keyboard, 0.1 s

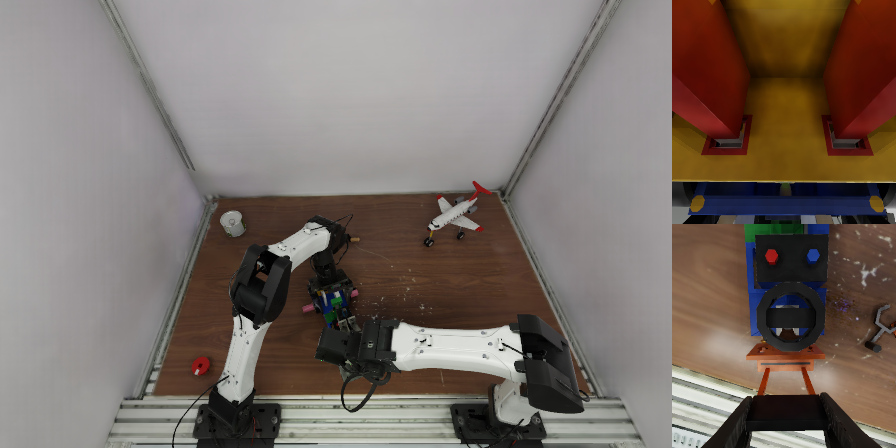R 20 782 222, -9 96 26, 94 0 34, 52. L -37 832 386, 17 86 -49, 94 1 34, 72. Camera 879, -3 77 64, 100 4 0

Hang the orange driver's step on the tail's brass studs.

R> r1 x11 L> x10
